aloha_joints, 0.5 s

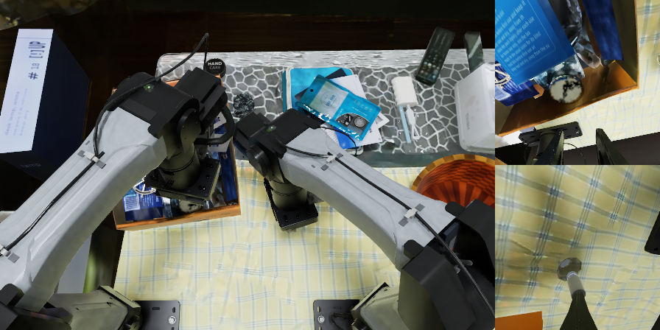R joints 38 97 69 -79 0 113, 181 -88 89, -22 -17 -96, -94 -24 26, 0. L joints -30 91 80 -86 5 -16, 206 93 157, -14 -3 -99, -23 -97 6, 32. Camera 52 -2 719, 35 0 -94, -1 -100 0
[-0.524, 1.582, 1.400, -1.504, 0.096, -0.278, 0.35, 0.666, 1.686, 1.212, -1.374, -0.003, 1.967, 0.00]

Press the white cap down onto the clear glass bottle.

[-0.524, 1.582, 1.400, -1.504, 0.096, -0.278, 0.35, 0.665, 1.742, 1.148, -1.341, -0.005, 1.966, 0.00]
